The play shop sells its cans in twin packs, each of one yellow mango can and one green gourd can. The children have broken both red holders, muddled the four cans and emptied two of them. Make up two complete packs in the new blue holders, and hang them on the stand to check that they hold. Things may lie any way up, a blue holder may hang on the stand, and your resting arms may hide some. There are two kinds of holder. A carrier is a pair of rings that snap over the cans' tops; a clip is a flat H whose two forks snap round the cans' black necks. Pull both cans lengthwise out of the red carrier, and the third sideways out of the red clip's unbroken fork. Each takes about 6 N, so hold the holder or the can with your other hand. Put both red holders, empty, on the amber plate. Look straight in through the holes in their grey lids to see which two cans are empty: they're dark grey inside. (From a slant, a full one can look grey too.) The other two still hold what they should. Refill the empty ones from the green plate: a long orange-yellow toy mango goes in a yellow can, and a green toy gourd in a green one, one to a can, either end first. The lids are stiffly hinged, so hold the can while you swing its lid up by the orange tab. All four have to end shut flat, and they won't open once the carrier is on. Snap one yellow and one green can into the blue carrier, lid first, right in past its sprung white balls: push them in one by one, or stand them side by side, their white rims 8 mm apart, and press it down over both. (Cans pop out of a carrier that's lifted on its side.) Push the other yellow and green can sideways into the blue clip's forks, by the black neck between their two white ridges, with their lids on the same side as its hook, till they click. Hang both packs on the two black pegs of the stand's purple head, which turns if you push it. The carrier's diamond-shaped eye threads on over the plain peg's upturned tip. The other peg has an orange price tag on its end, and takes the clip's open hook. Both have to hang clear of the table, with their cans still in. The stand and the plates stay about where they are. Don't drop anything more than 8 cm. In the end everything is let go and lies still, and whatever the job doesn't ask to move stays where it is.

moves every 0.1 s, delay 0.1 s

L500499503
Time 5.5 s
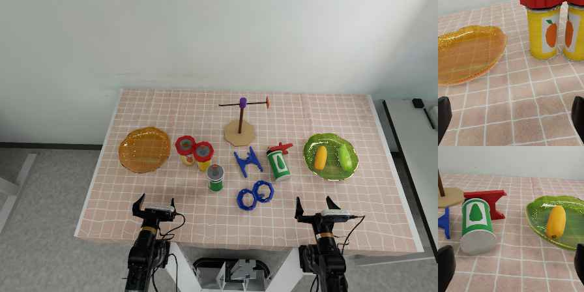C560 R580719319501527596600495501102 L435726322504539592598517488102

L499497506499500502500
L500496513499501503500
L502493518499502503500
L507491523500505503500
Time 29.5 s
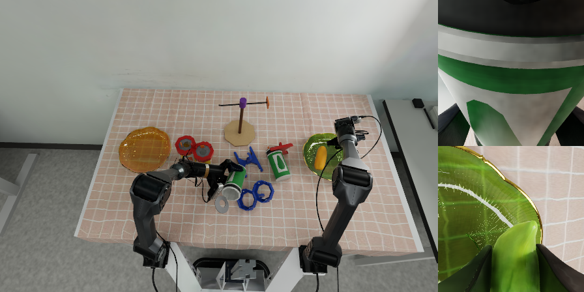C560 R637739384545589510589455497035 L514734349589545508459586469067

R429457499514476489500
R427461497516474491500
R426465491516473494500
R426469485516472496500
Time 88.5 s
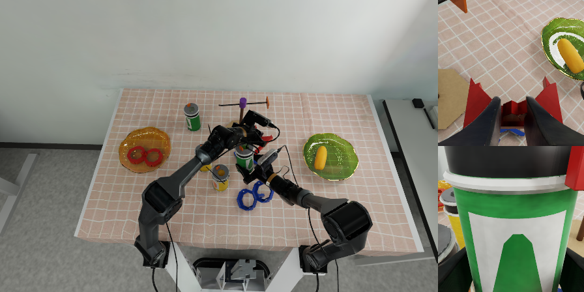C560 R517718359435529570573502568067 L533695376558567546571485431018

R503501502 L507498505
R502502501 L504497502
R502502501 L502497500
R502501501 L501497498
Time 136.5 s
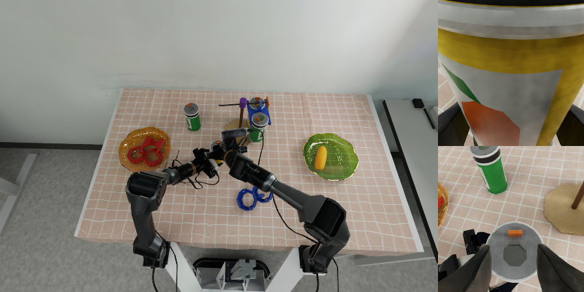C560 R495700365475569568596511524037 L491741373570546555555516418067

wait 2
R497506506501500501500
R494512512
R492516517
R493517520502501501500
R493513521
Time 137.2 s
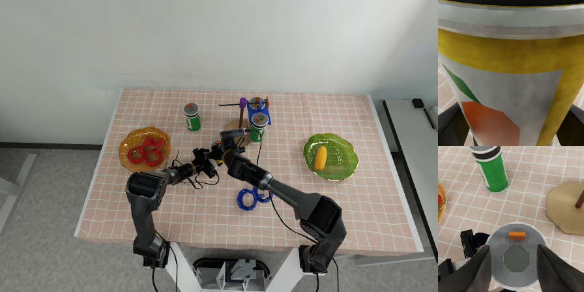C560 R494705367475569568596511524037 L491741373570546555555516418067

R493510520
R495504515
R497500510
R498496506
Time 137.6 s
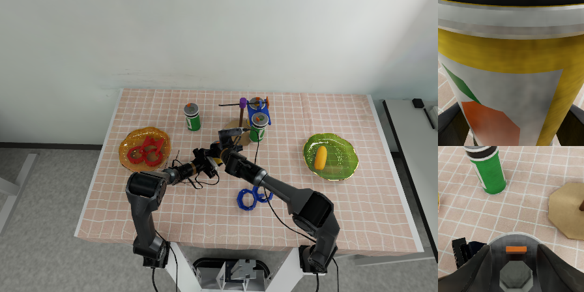C560 R492710372475569568597511523037 L491741373570546555555516418067

R499496505
R499496504
R499496504
R499497504
R500498503
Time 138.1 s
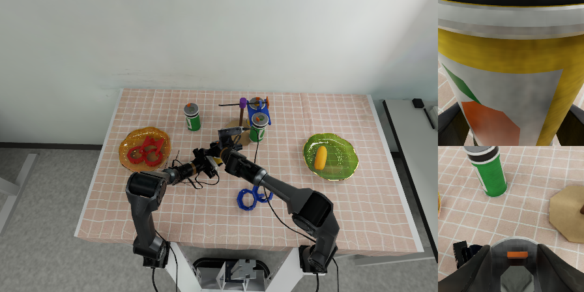C560 R492709373475568569596511524037 L491741373570546555555516418067

R500499501
hold
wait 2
R500500500500500500495
R500500500500500500495
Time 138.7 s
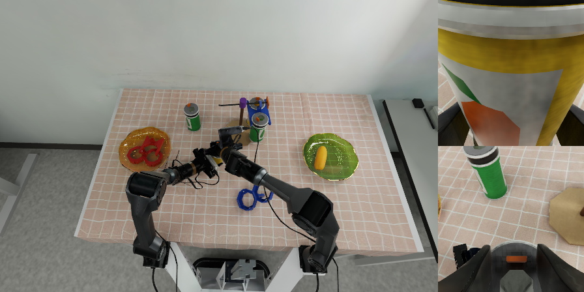C560 R492709373475567569596512524036 L491741373570546555555516418067

R500500500500500500492
R500500500500500500492
R500500500500500500492
R500500500500500500492
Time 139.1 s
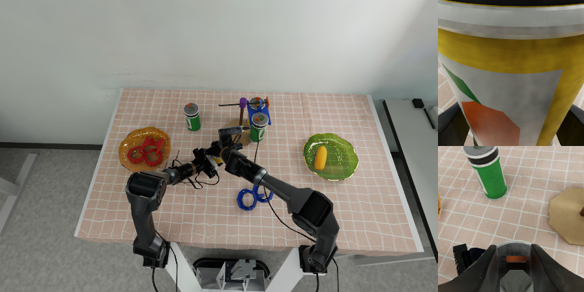C560 R492709373475567569596512524026 L491741373570546555555516418067

R500500500500500500492
R500500500500500500492
R500500500500500500492
R499500499500500500494
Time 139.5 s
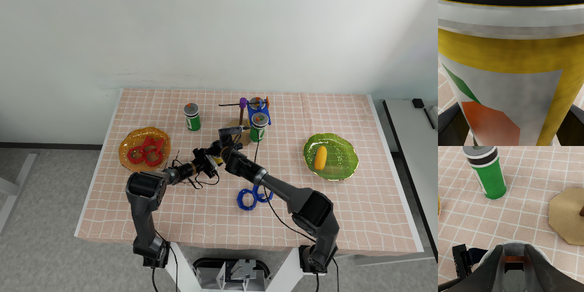C560 R492709374475567570596512524016 L491741373570545556555516418067

R499500499500500500495
R499500499500500500495
R499501499500500500506
hold
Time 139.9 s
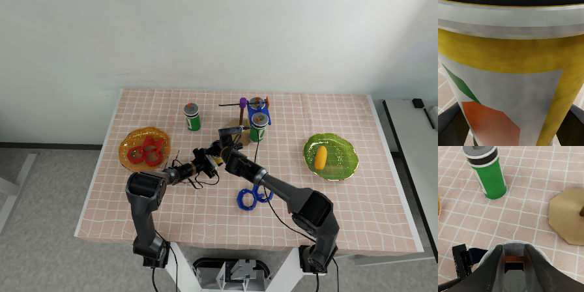C560 R492709374475567570596512524016 L491741373570545556555516418067

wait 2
R503493496501500500509
R505485491503501501500
R508481485505501501500
R510477480506501502500
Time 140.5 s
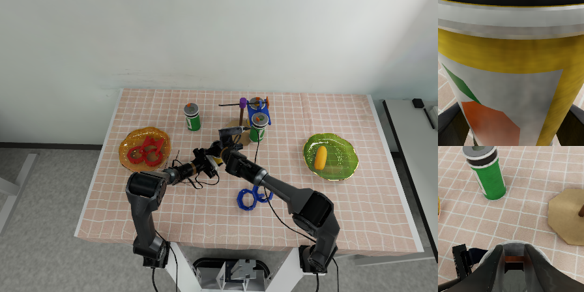C560 R492708373475567570597512523016 L491741373570545555554517418067

R510478475507501502500 L497503501
R508480471507500503500 L494504502497497500490
R508488469506500503500 L494504503497497500490
R508495468506501502500 L495503503497497499490
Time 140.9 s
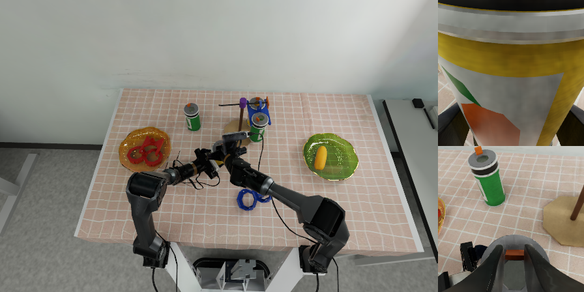C560 R495702366475560576597511523016 L493740372571545554552518417067

R508503469506501502500 L496502503498498499490
R508510470505501501500 L498500502
R508515475505502501500
R507517478504502500500 L501497501
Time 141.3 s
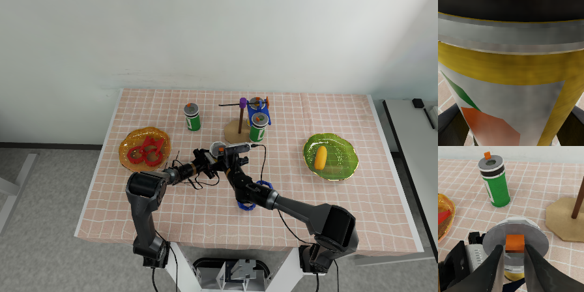C560 R496701357472552580596512525016 L491742372570547555554516417067

R506514485 L502496501
R505511490 L502495501
R505510494 L503495501
R505509495 L503495500
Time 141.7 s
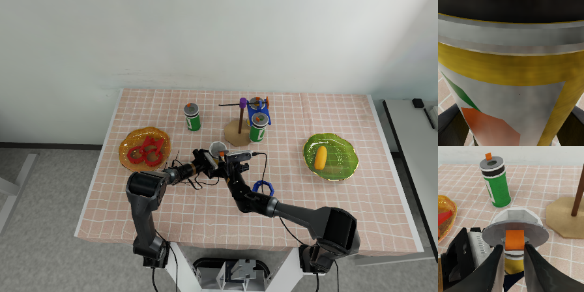C560 R496703354472549583596513524016 L491742372569547555555515418067

R505508496 L503495500
R505507497 L503496500
R504506499 L503496500
R504505500 L503496500
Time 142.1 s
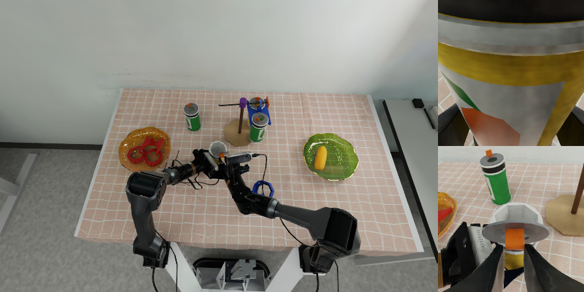C560 R497704353472549582596513525016 L491742372569547555555515418067

R504503501 L503496500
R503503501 L503496500
R502502501 L502497500
R502502501 L502497501
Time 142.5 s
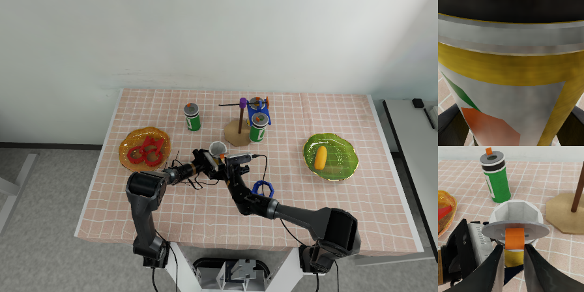C560 R497705352472550582596513525016 L491742372569547555555515418067

R502502501 L502497501
R502501502 L501497500
R502501501 L501498500
R501501501
R501501501
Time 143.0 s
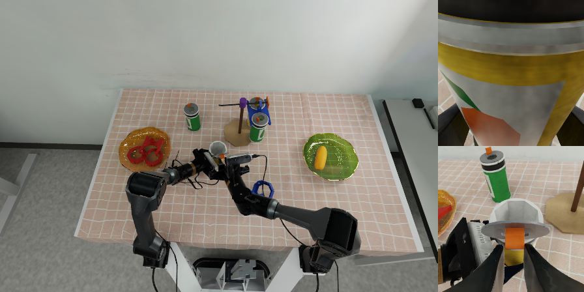C560 R497705352472550582596512525016 L491742372569547555555515418067

R501501501
R501501501
R501501501
R501501501
R501501501500501500540
R501501501500500500540
R498496501501500501531 L498504500
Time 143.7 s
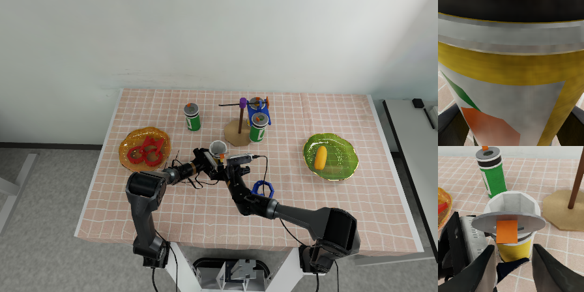C560 R498707352475552582597511523040 L492740373571543555554516417067

R495489500502498503512 L495510499497499503490
R494489500502498503500 L495511498497499504490
R494490500502498503500 L496510499497499503490
R495490500501498503500 L497508498498499502490
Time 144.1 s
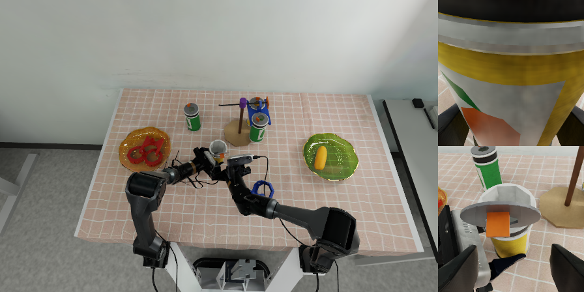C560 R499708352476552582597510523060 L492739373571543555554516418067

R496493499 L498505498
R497495499 L499504498
R498498499 L499504498
R503494489 L499504499
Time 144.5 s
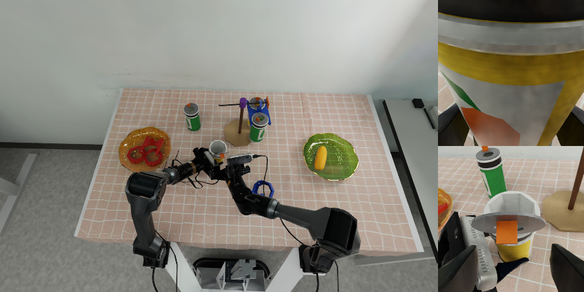C560 R498706352473551582596512524060 L491740373570544555554516418067

R508489478 L499504499
R525497481496504497500 L499503499
R540509489492508492500
R556524505487511489500
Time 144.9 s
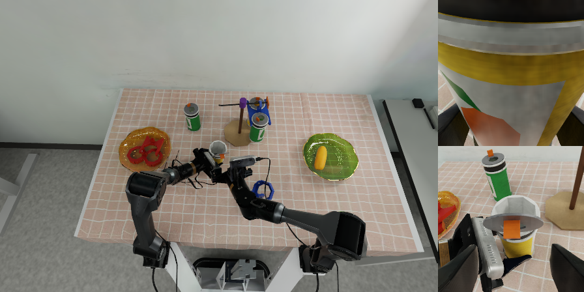C560 R500702347472551581596514524060 L491741373570545555554516418067

R566534516483513488500
R572538519481514490500 L503496501505504503490
R571539515479513493500 L505492501510508506490
R569537509479512497500 L508487501518515510490
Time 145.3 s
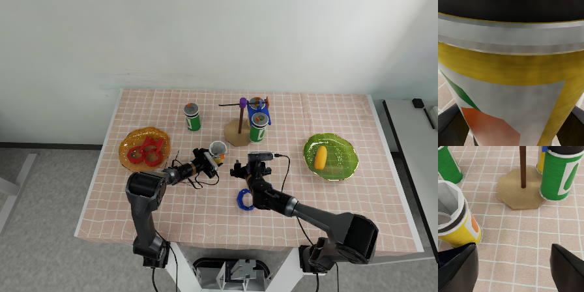C560 R522710352491566574600507505060 L491741372570545555553518417067

R569536506479511500500 L511482501524520512490
R568534506481510501500 L514477500528523513490
R567532507483509501500 L515476498529524513490
R567530509486508500500 L515481495529525513490
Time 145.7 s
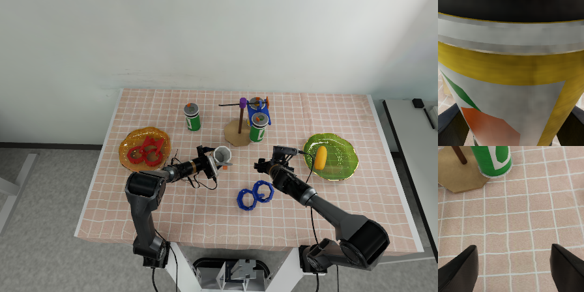C560 R544718355500579561599507490060 L494738372575543551535540415067

R567528510489507500500 L513483493529525513490
R567528511491507500500 L511487491529525513490
R566530512491506500500 L509490490528524513490
R566532514493505499500 L507493492523520510490
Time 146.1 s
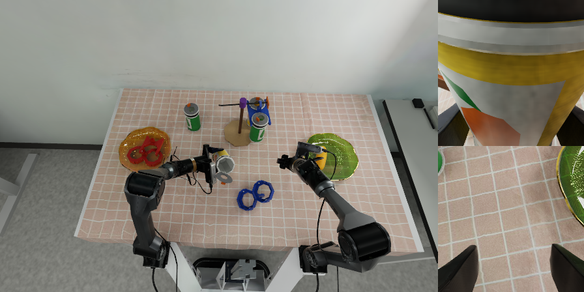C560 R568725359506586551597506478060 L498734369582539541505567426067

R565532515494504499500 L505495494518517508490
R563530514496504500500 L503495498511510504490
R561527513497504500500 L501495500506505502490
R550521510499503500500 L501496502503502500490
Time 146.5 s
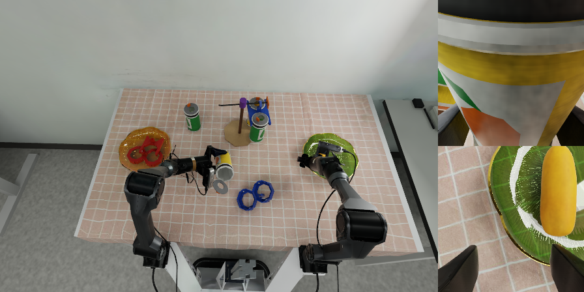C560 R594736363511590543595503469060 L500733366586539532485581444067

R539517507500502500500 L501496502
R520511504 L500496502
R508507503 L500495502
R501504502 L500496503
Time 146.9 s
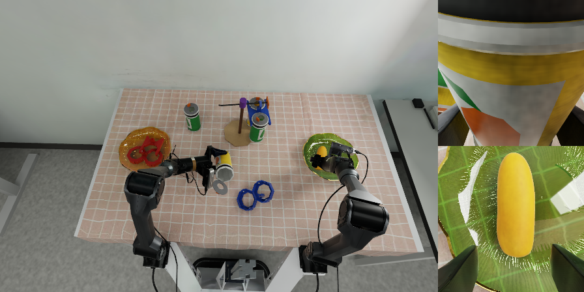C560 R606740364513590542594502467060 L500733366586539532484582445067

R499504502 L500497502
R499504502
R499504502
R500503501
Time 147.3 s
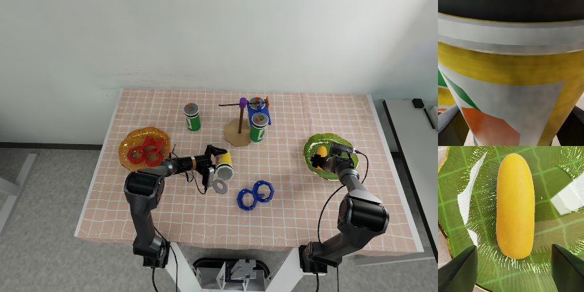C560 R607741364512590542594502467060 L500732367587538532484583446067

hold
hold
hold
hold
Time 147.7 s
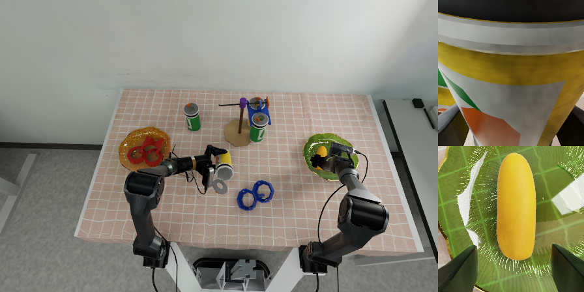C560 R607741364512590542594503467060 L500732367587538532484582446067

R501509503
R503518507
R504522509
R504522509
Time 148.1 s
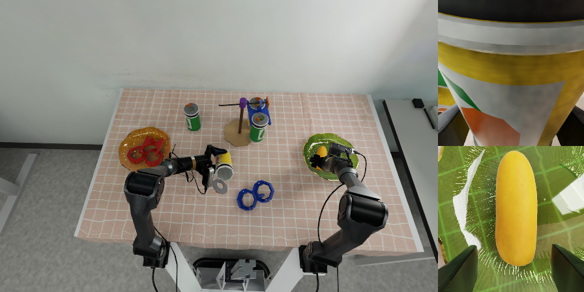C560 R607745366512590542594503467060 L500732367587538532484582446067

R503520510
R502519511
R502512508
R501505504
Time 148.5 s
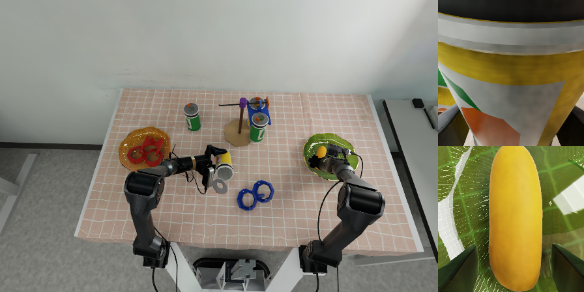C560 R608751368512590542594503467060 L500732367587538532484582446067

R500500502
hold
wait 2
R500500500500500500495
R500500500500500500495
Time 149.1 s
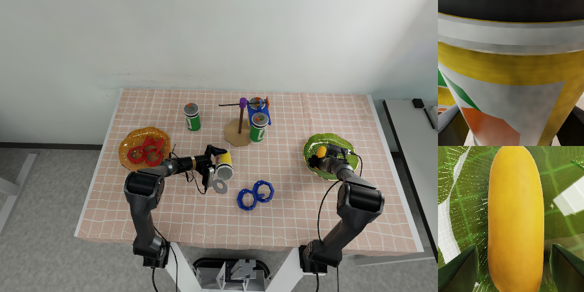C560 R608753369512590542594503467060 L500732367587538532484582446067

R500500500500500499491
R500500500500500500491
R499500500500500500491
R499500500499500500491
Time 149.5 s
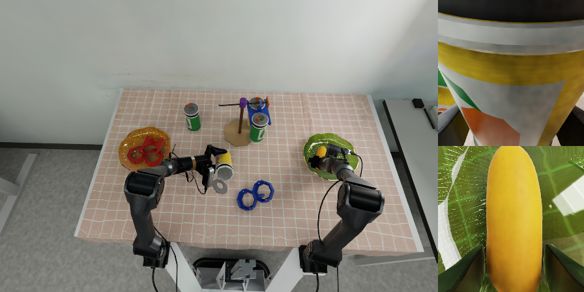C560 R609753369512590542594503466048 L500732367587538532484582446067

R499500500499500500491
R499500500500500500491
R499501498499500500491
R499502498499500500491
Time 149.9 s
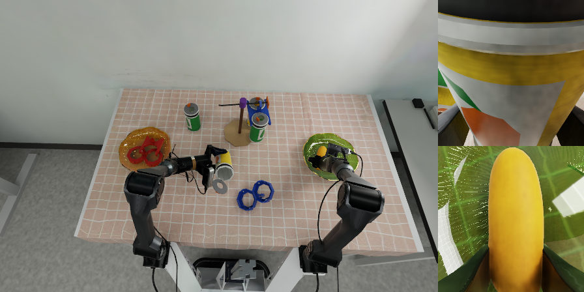C560 R609752370513590542594503466038 L500732367587538532484582446067

R499502498499500500491
R499501498499500500491
R499501498499500500495
R499501498499500500495
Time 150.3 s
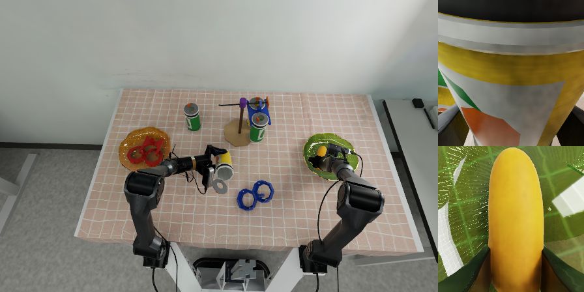C560 R609752370513590542594503466036 L500732367587538532484582446067

R499501498499500500495
R499501499499500500505
R500501499
hold
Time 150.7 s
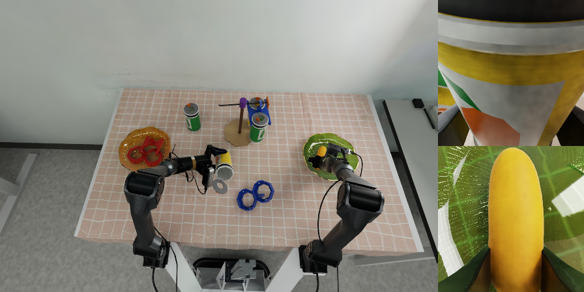C560 R609752370513590542594502466036 L500732367587538532484582446067

R500487499
R500473498
R488458497500499502500
R476448499501497504500
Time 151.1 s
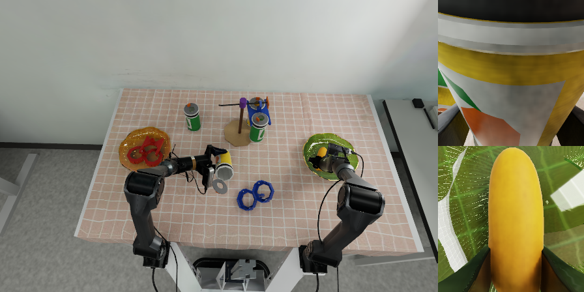C560 R608749368512591539594502466036 L500732367587538532484582446067

R456451494501495507500
R442458488499493509500
R434464482498493512500
R432467479498494515500
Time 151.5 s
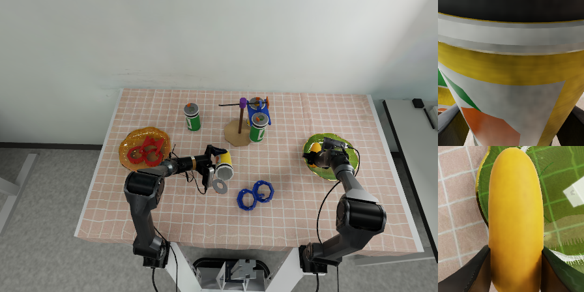C560 R596737366505592538595507471036 L500732367587538532484582446067

R431469477498497518500
R430471476498499521500
R429472474497501523500
R430473472496502525500
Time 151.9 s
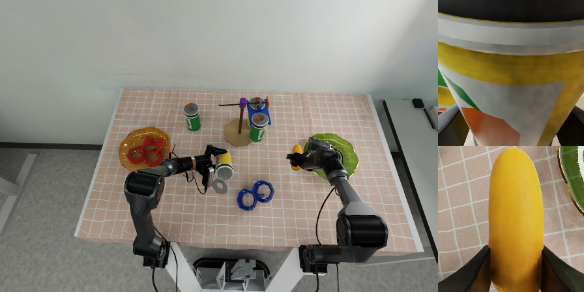C560 R570726358484593534594525477036 L500732367587538532484582446067

R431473467494501526500
R433472465493501526500
R435470462492500526500
R438468460491499525500
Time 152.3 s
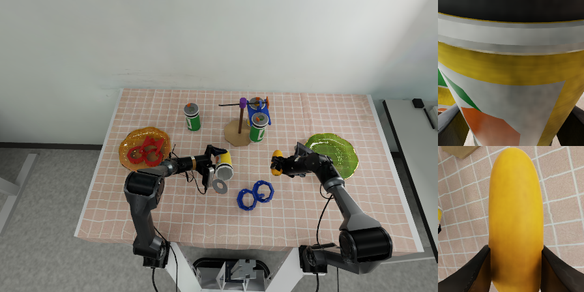C560 R547718348459587528584548474036 L500732367587538532484582446067

R441465456490498525500
R444463453489497525500
R447462451488496525500
R448462451487495525500
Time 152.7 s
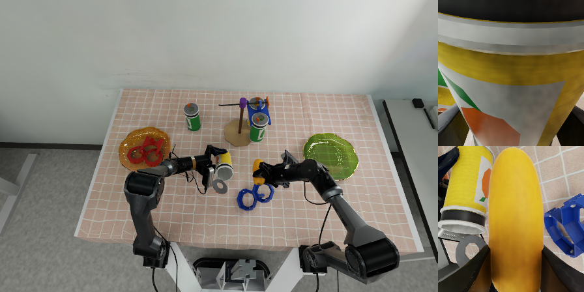C560 R527708334436575517569566470036 L500732367587538532484582446067

R444472459486496522500
R439482467485497519500
R448493479487500514500
R457500491489502509500
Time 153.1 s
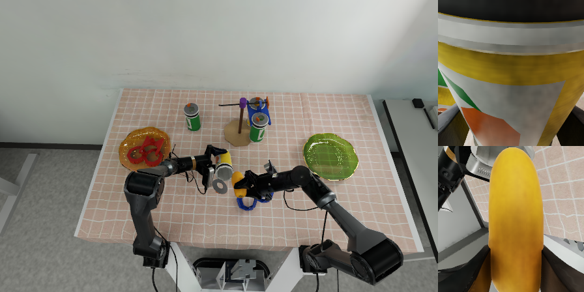C560 R508701320420560501556575464036 L500732367587538532484582446067

R475501500494503505500
R488499505497504503500
R495496507500504503500
R497495507501503502500
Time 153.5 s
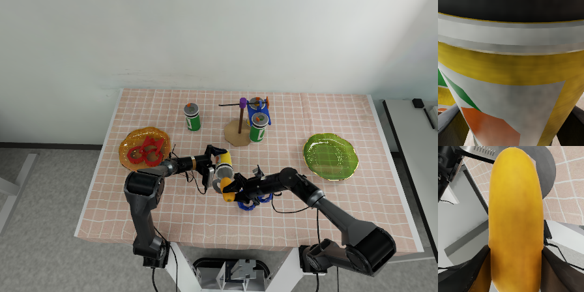C560 R500702317417556496552574457036 L500732367587538532484582446067

R497496507501503502500
R498496506501503502500
R498496505
R499497503
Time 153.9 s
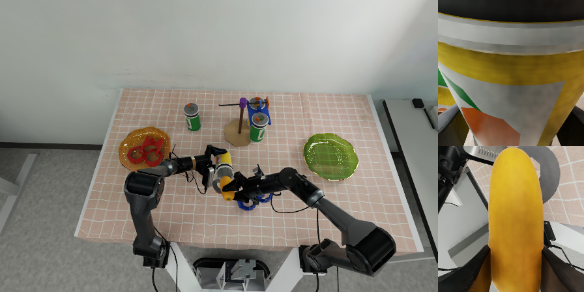C560 R500702318417555498551574457036 L500732367587538532484582446067

R499498502
hold
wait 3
R499503504502500499500
R497506509503501498500
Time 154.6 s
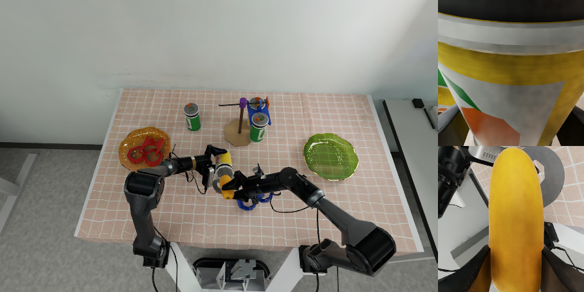C560 R500701319416555499549575456036 L500732367587538532484582446067

R497509512503501498500
R498511514
R499511514
R499510514
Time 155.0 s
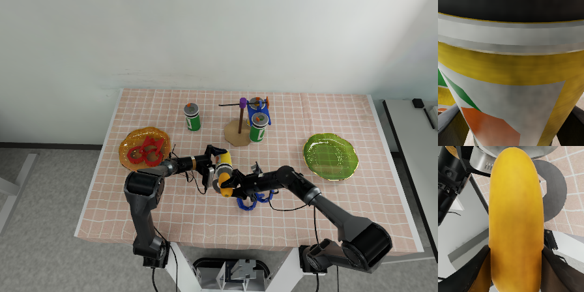C560 R498703322417556501550575458036 L500732367587538532484582446067

R500509516
R500509516
R500510517
R500511519
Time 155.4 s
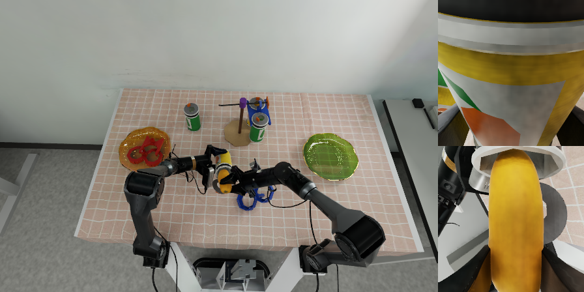C560 R498707327417556502551575458036 L500732367587538532484582446067

R500513522
R499514523
R499514522
R500513521
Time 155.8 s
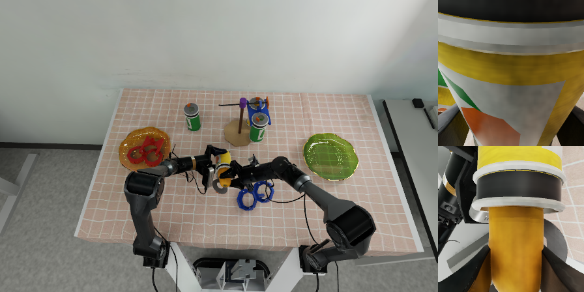C560 R497711335418557503550575458036 L500732367587538532484582446067

R501508513
R501504505
hold
R501499497
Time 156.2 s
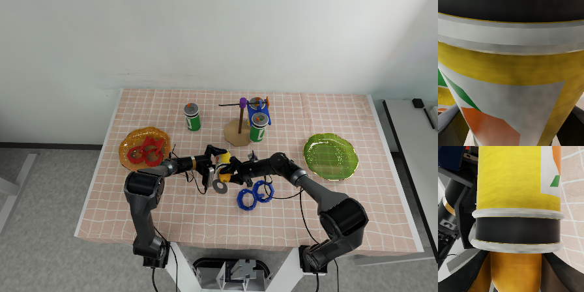C560 R497715340418557504550576458036 L500732367587538532484582446067

R501499497
R501499497
R501499498
hold
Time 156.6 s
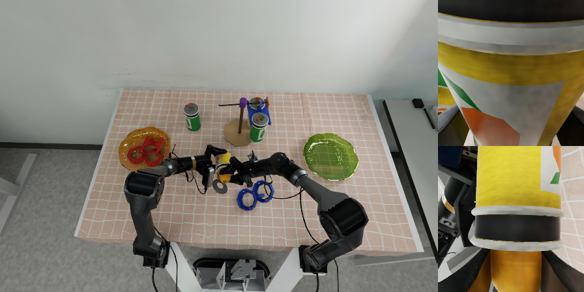C560 R497714339418556502550575458036 L500732367587538532484582446067

hold
hold
hold
R501500500500500500519
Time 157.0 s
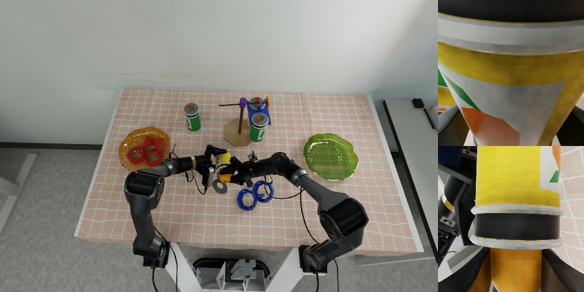C560 R497714339417556502550575458036 L500732367587538532484582446067

R501500500500500500519
R500500500500500500511
hold
hold
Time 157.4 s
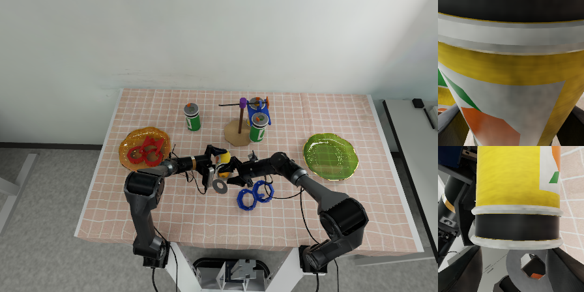C560 R498714339417556502550575458054 L500732367587538532484582446067

hold
hold
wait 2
R511492497
R521484494
